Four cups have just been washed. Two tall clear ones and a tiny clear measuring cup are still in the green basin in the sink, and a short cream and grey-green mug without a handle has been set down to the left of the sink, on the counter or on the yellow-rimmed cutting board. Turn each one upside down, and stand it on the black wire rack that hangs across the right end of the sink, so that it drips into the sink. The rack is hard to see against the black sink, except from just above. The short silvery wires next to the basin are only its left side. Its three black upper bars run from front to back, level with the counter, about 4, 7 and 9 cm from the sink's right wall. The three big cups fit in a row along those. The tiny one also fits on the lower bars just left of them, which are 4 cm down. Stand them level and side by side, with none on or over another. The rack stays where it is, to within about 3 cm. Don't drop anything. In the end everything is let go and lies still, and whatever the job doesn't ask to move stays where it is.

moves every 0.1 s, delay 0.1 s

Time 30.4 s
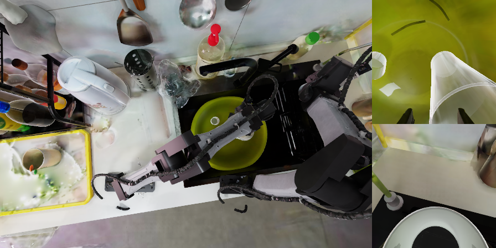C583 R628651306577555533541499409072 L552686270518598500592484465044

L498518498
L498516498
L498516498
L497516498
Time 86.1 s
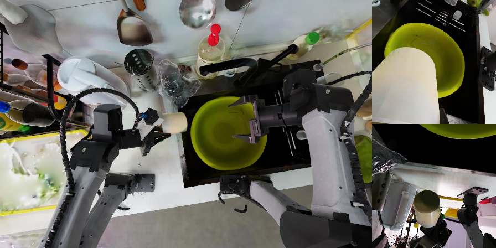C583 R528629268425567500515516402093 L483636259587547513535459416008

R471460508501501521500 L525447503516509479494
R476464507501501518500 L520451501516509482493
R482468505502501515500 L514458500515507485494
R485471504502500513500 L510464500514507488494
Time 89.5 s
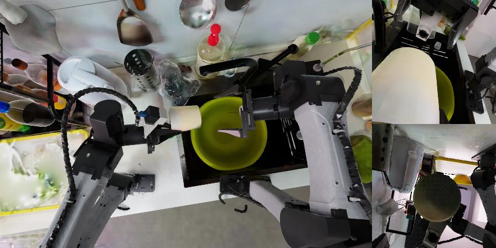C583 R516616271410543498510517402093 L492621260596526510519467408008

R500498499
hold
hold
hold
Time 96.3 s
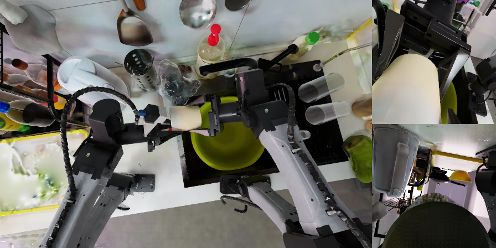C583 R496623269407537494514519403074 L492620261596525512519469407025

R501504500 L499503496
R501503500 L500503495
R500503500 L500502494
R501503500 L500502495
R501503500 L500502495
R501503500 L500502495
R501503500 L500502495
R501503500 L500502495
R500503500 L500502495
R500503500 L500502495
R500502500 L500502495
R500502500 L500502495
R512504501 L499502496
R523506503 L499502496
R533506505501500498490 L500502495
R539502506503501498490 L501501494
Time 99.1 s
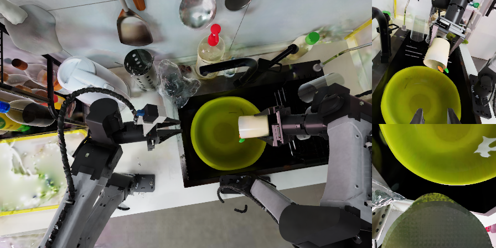C583 R556641264447585508517520403074 L492617262597523513519474405025

R570483487508497473490 L498514491492501502500
R571482487508497472490 L498514491492501502500
R572481486507498471490 L498514491492501502500
R575481486506498470490 L498514491492501502500
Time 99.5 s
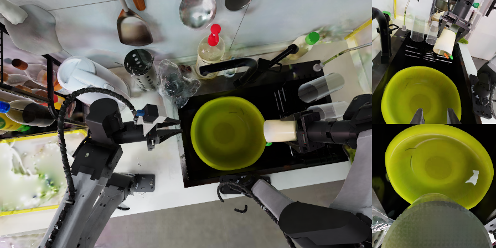C583 R578640260469595512522519404074 L492617262597523513519474405025

R577480485505499469490 L498514491492501502500
R579480485505499468490 L499514492492501502500
R579483485503499468490 L499512494494501502500
R579485486502498467490 L499508496496501502500
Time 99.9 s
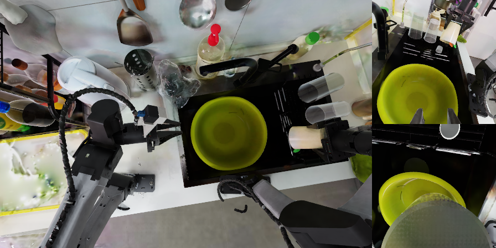C583 R599638254494599513525514404074 L492619261597524511518470406025

R579488488502498466490 L499505498
R580492490502498465490 L500504498
R573497493502498467490 L500503499
R566499495501497468490 L500503500
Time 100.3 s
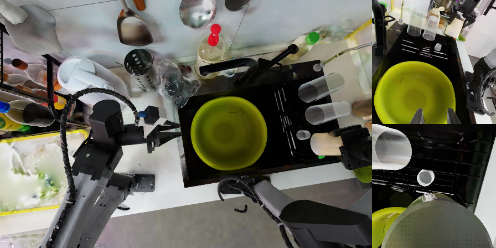C583 R617640248518598512529506405074 L492620260596525510518468407025

R555500500503498473490 L500502500
R546500503504499476490 L500502500
R537499505505500481490 L500502500
R531498505505500484490 L500502500
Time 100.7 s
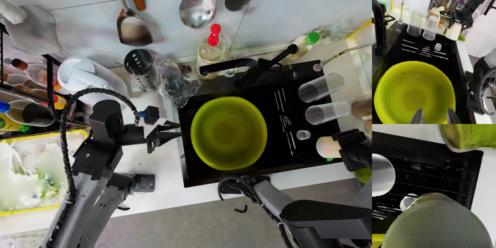C583 R626648247532594510533499406074 L492620260596525510518468407025

R528491505505501486490 L500502500
R526485505505501487490 L500502500
R525481504505502488490
R523480504505502489490
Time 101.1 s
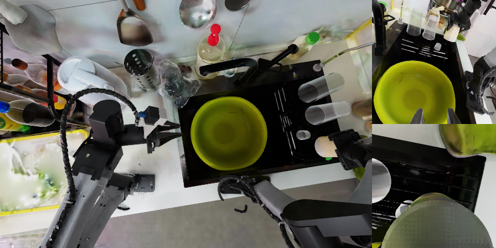C583 R628652247535593511534498406074 L492620260596525510518468407025

R521481503505502489490
R521481503505502490490
R520481503505502490490
R520481503505502490490
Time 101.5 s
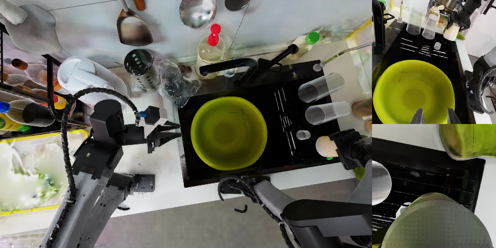C583 R628651247536593511534498406074 L492621260596525510518468407025

R520481503505502490490
R520481503505502490490
R520481503505502490490
R520481503505502490490
R518482503504502491490
R514484504504501492490
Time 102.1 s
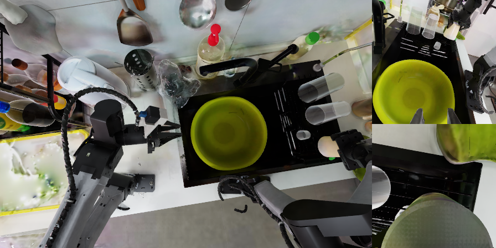C583 R630651247538592512533499406074 L492621260596525509518467407025

R510486504503500494490
R508487504503500495490
R507487503502500495490
R507487503502500496490
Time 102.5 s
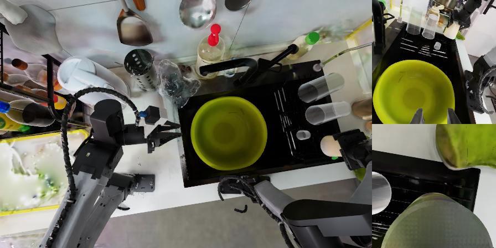C583 R631650247540591513532499405074 L492621260596525509518468407025

R507488503502500496490
R507487503502500496490
R506488503502500496490
R507488503502500496490
R507487503502500496490
R506488503502500496490
R507487503502500496490
R507487503502500496490
R506498506502500495490
R505508508502500495490
R505509508502500496490
R502514506
R503513507
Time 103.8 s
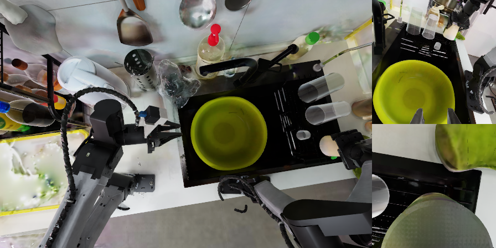C583 R632652247542590513532499405074 L492621260596525509518468407025

R503515507
R502515507
R503512507
R503509507
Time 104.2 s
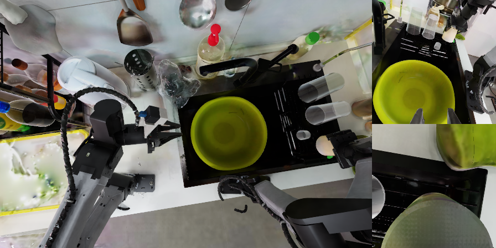C583 R632657248542590513533499405074 L492621260596525509518468407025

R503507506
R502508506
R501509505
R501509505
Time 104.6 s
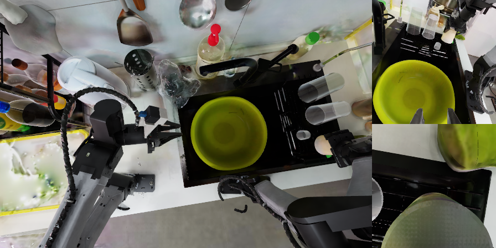C583 R633660248543589514533499405074 L492621260596525509518468407025

R501506505
R501503505
R501501505
R500501505
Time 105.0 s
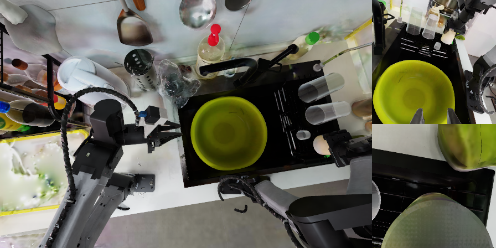C583 R633661248543589514533499405074 L492621260596525509518468407025

R500501505
R499502504
R500501504
R500502504
R500501504
R500501504
R500501504
R500501504
R500501504
R500501504
R500502503
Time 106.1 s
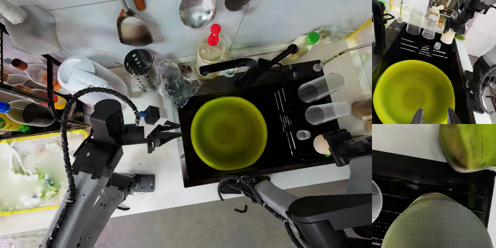C583 R633661249544589514532499405074 L492621260596525509518468407025

R499502501500501499520
R499501500500501500520
R499501500500500500518
R497502499
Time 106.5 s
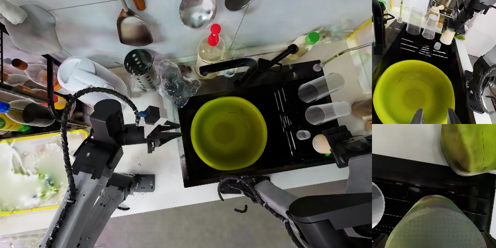C583 R634661250545588515532500405092 L492621260596525509518468407025

R495503498
R494504497
R491493496498500503500
R487482495498500503500
R482465494498500503500
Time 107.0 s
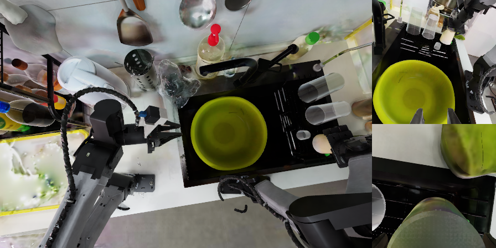C583 R634660250546588515532499405093 L492621260596525509518468407025

R479449494
R481446494
R481453493498500504500
R481467491497500507500
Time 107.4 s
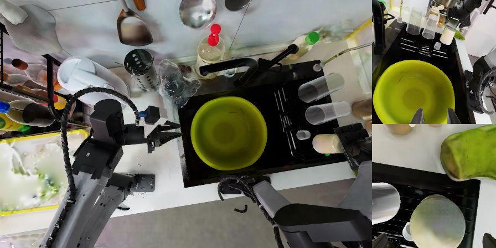C583 R632644250550585517532500405093 L492621260596525509518468407025

R481476491496500508500
R482481492497500508500
R484482493497500506500
R486489494498500505500
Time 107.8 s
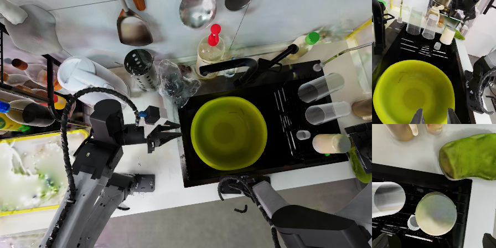C583 R631635250548586516532500405093 L492621260596525509518468407025

R487495494498500505500
R488498495498500505500
R489497495499500504500
R491496496499500503500
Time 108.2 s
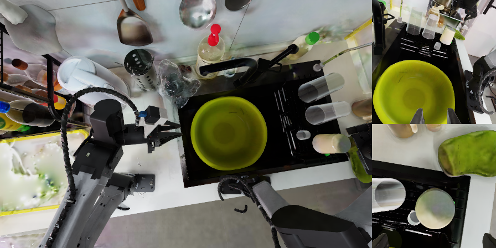C583 R630634249546587515532499405093 L492621260596525509518468407025

R492497497
R492496497
R492496497
R492496497
R492496497
R492496497
R493496497
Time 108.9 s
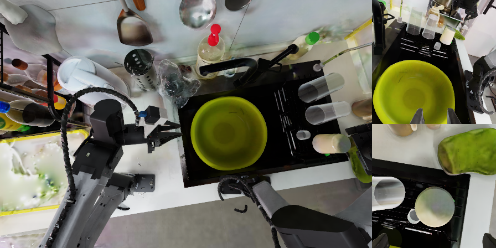C583 R629634248545588514532499405093 L492621260596525509518468407025

R495497498
R497499499
hold
hold
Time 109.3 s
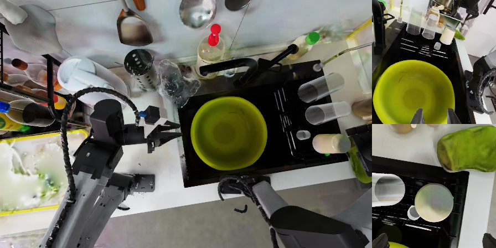C583 R628633248545588514532499405093 L492621260596525509518468407025

hold
hold
hold
hold
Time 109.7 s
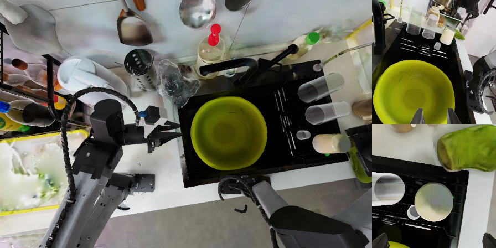C583 R628633248544589514532499405093 L492621260596525509518468407025

hold
hold
hold
hold
